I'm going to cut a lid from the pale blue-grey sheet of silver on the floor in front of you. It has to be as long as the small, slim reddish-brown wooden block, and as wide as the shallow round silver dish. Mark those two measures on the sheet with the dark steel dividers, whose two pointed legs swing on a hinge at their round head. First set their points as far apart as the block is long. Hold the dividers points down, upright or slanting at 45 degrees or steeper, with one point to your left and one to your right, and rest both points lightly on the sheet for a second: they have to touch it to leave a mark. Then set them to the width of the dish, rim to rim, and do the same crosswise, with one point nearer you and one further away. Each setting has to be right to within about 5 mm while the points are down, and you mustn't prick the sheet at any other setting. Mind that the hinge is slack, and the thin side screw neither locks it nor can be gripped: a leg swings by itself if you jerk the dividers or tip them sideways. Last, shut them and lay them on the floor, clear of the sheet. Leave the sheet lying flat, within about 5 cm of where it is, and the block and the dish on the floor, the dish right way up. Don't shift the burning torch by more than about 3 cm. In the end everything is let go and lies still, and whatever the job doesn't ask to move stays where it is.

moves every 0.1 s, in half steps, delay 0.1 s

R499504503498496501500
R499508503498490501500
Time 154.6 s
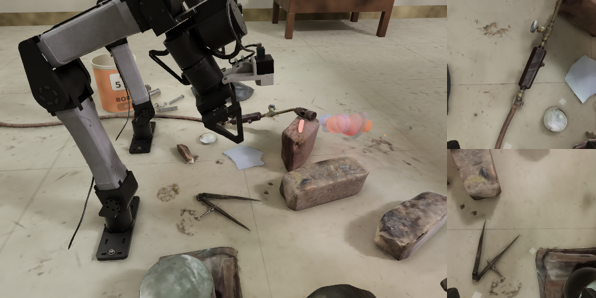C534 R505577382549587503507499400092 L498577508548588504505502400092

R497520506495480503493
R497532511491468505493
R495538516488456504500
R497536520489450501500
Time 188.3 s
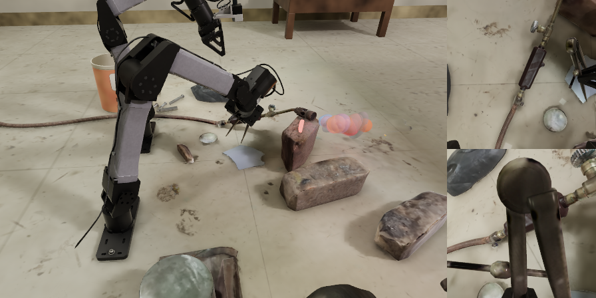C534 R514620481502559581581547465010 L498577508548587504505502400092

R470492500505498527491
R470492500505498527491
R470494500505498527491
R470492500507498526491
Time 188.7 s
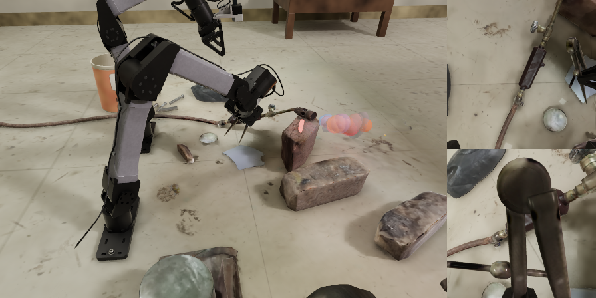C534 R514620481502559581578550462010 L498577508548587504505502400092

R470492500506496524491
R472492499506496524491
R472492499506496524491
R472492499505496522491
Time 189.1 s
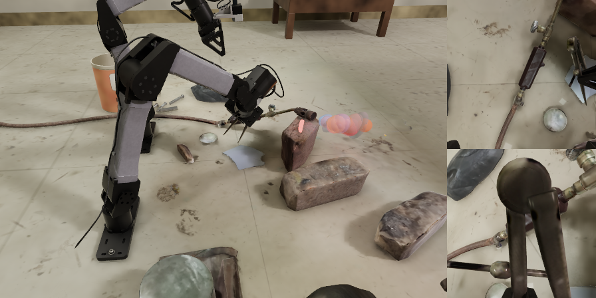C534 R513620481501559581575553460010 L498577508548587504505502400092

R472492499507494521491
R472492499507494521491
R472492499506494520491
R472492499506494520491
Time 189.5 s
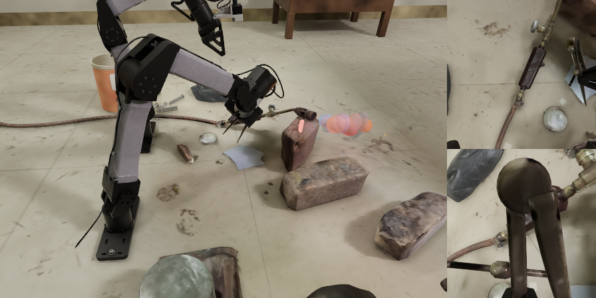C534 R513620481500559581573556460010 L498577508548587504505502400092

R475492500506494515491
R480492501506494511491
R488492502504496507491
R494494501
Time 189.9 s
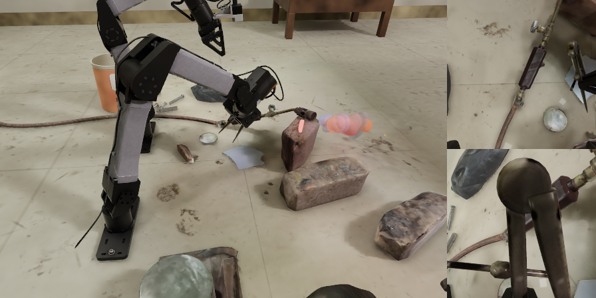C534 R510620481495557582570560462010 L498577508548587504505502400092

R498494501
R501494502
R503496501
hold
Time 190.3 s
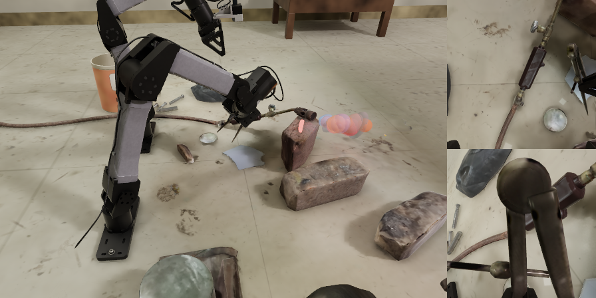C534 R510620481494557582570561463010 L498577508548587504505502400092

hold
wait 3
R502500499501494488491
R502500499502486478491
R503498501501478468491
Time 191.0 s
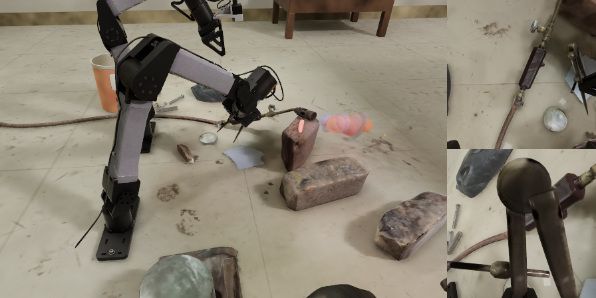C534 R510620481494557582573559465010 L498577508548587504505502400092

R504496503501472459491
R504498503500468453491
R503504501499466451491
R500516500497466452491
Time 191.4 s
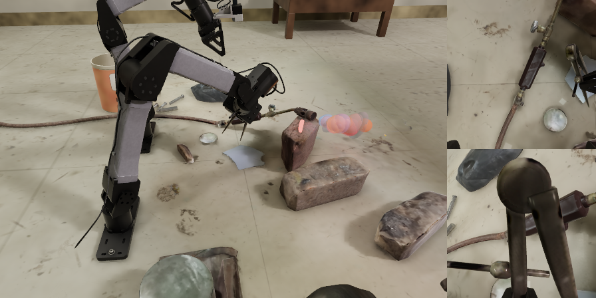C534 R511617482494556583587543477010 L498577508548587504505502400092

R499522498497466452491
R501532497497470456491
R500538496498474461491
R500542496497480468491
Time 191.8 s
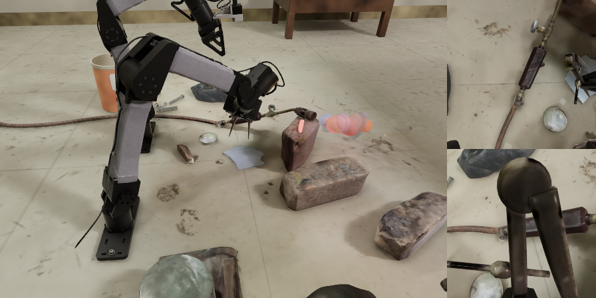C534 R511617482494556583595527488010 L498577508548587504505502400092

R498544496498486474491
R498550496499490480491
R498554496498494483491
R499548498499496485491
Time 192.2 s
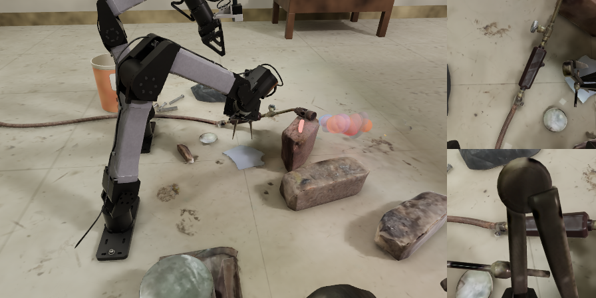C534 R510620482494556583598519494010 L498577508548587504505502400092

R501540497498496488491
R502534499497498490491
R502532499496498493491
R501532497496498493491
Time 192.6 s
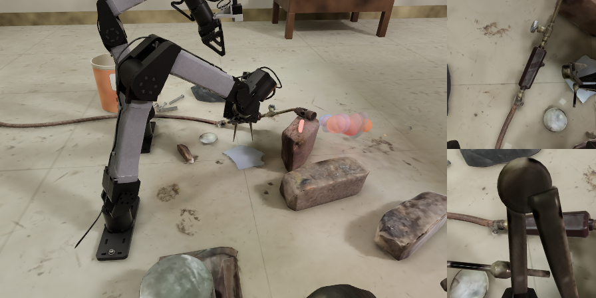C534 R510620482495555583599517495010 L498577508548587504505502400092

R499534498497498495491
R498530496
R501522497
R502510499
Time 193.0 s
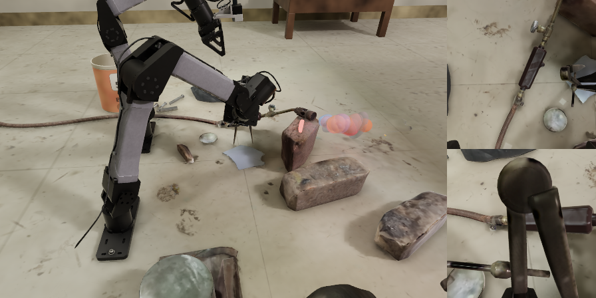C534 R510625481495556582599515496010 L498577508548587504505502400092

hold
hold
hold
hold
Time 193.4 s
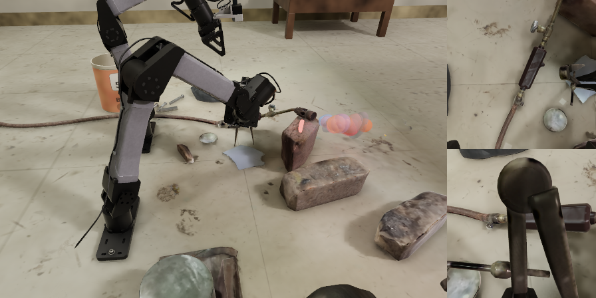C534 R511625481496556583599514496010 L498577508548587504505502400092

R499508498497500504491
R499516498496500505491
R497516499496500505491
R497520499496500505491
R497518499497500506491
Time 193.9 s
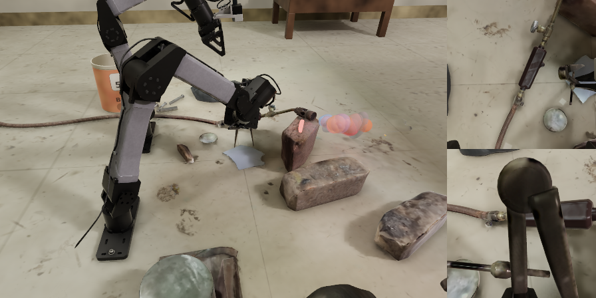C534 R511627481495557582599514495010 L498577508548587504505502400092

R499516498497500506491
R497516499497500506491
R497514499497500506491
R499512498
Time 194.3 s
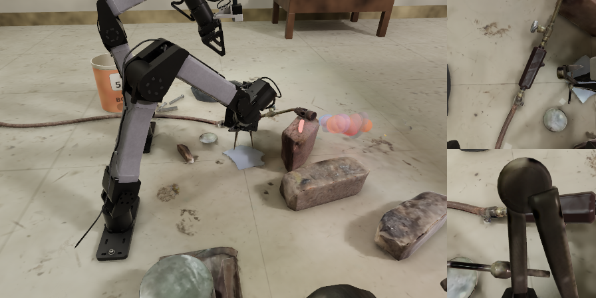C534 R511629481495558581599516495010 L498577508548587504505502400092

R502512499
R500512500
R498510501
R500506500
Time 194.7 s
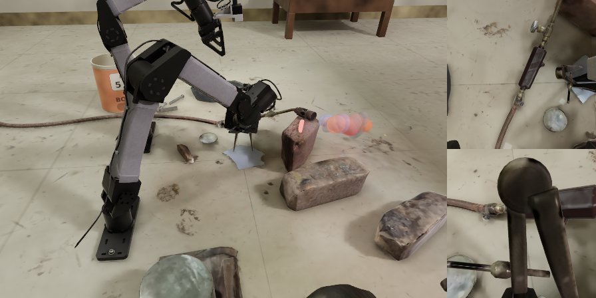C534 R511631481494559581598517495010 L498577508548587504505502400092

hold
hold
hold
hold
hold
hold
hold
R498502501499500503491
R498504501
R498504501
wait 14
R503490501501500497491
R506478503504498491491
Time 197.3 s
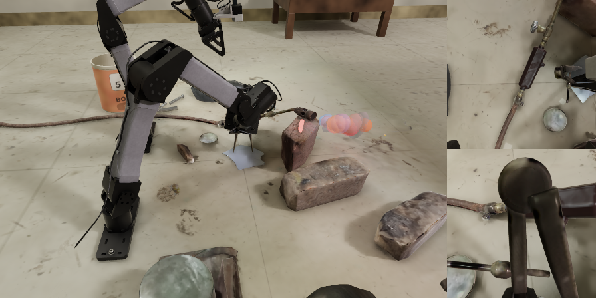C534 R511631481493559581598517495010 L498577508548587504505502400092

R509462504507498487491
R509446504510498484491
R507430505512498480491
R507416505513498477491
R505406488506496477491
R501398472500496478491
R496408445488492477491
R493422422477492478491
R491440426478492480491
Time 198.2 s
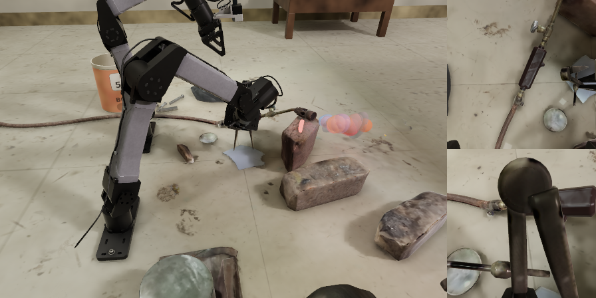C534 R511626475494564576599514497010 L498577508548587504505502400092

R483460419473490483491
R475470414469488484491
R479468416471488483491
R480464409470488482491
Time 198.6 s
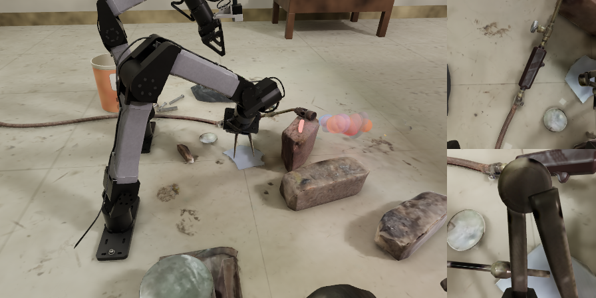C534 R508629465491575566599514498010 L498577508548587504505502400092

R479464407467486481491
R479464412470486482491
R476470406468486483491
R474476403467486484491
